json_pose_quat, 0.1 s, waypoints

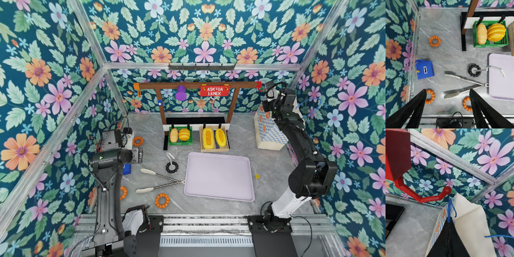R 538 -343 348, 94 -12 -31, 3 -90 43, 2. L 239 339 256, 56 0 -83, 0 -100 0, 74. Camera -127 72 901, 63 -1 -78, 0 -100 1
{"right": {"position": [0.538, -0.343, 0.348], "rotation": [0.173, 0.796, 0.141, 0.563], "gripper": 0.002}, "left": {"position": [0.239, 0.339, 0.256], "rotation": [0.000, -0.955, -0.002, -0.295], "gripper": 0.074}}

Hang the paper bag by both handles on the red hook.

{"right": {"position": [0.531, -0.350, 0.364], "rotation": [0.084, 0.815, 0.083, 0.567], "gripper": 0.001}, "left": {"position": [0.238, 0.338, 0.256], "rotation": [-0.001, -0.956, -0.001, -0.294]}}
